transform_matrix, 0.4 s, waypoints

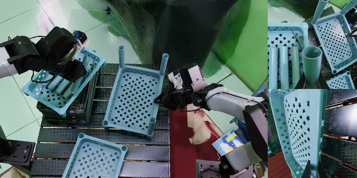R 227 -139 66, 9 71 -70, -8 -69 -72, 11. L 236 125 216, 36 -36 -86, -48 -86 16, 19. Camera -220 -93 988, 47 5 -88, 11 -99 0
right matrix: 0.993 -0.076 0.094 0.227 -0.120 -0.693 0.711 -0.139 0.011 -0.717 -0.697 0.066; gripper: 0.011
left matrix: 0.801 -0.475 0.364 0.236 -0.348 -0.864 -0.364 0.125 0.488 0.165 -0.857 0.216; gripper: 0.019

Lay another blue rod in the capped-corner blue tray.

right matrix: 0.990 -0.135 0.046 0.212 -0.132 -0.749 0.650 -0.154 -0.053 -0.649 -0.759 0.044; gripper: 0.000
left matrix: 0.891 -0.449 0.063 0.253 -0.442 -0.891 -0.104 0.165 0.103 0.065 -0.993 0.190; gripper: 0.000
